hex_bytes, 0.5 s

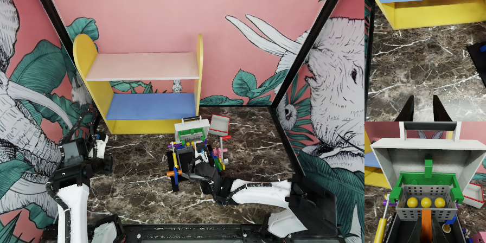R 56 685 406, -21 19 96, 98 -1 21, 11. L -301 655 348, 6 77 64, 100 0 -10, 24. Camera 878, 0 77 64, 100 0 0

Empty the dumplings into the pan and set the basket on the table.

73186E6FB8336AA54FFFF800800800800800800BE8
